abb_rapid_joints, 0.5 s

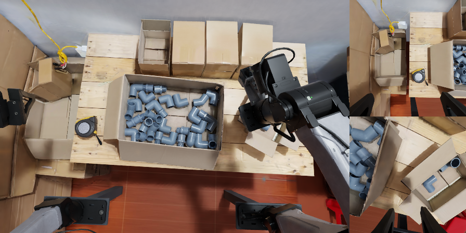R joints 20 91 84 -75 4 -2, 293 -210 157, 15 0 -99, 37 -93 6, 37. L joints 11 76 100 -83 6 10, 280 352 301, 50 0 -86, 0 -100 0, 92. Camera 154 -2 753, 21 0 -98, 3 -100 0
T_ROB_R: MoveAbsJ [20.5,90.6,84.3,-74.8,4.1,-2.2], vmax, fine, tool0;
T_ROB_R: g_MoveTo 37.5;
T_ROB_L: MoveAbsJ [11.4,76.4,99.9,-83.2,6.1,10.1], vmax, fine, tool0;
T_ROB_L: g_MoveTo 92.0;

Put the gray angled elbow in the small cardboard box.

T_ROB_R: MoveAbsJ [33.5,97.2,94.6,-80.2,16.8,40.1], vmax, fine, tool0;
T_ROB_R: g_MoveTo 44.2;
